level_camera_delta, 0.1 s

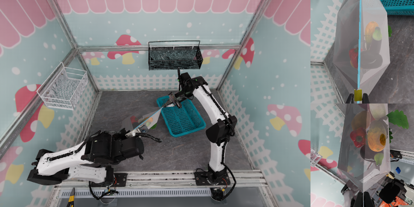R 50 584 456, -82 54 -20, 54 62 -57, 2. L -118 569 282, 13 61 78, 54 62 -57, 10. Camera 876, 0 77 63, 100 0 0

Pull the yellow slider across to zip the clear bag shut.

R500499500501501500498 L486498489502500502490
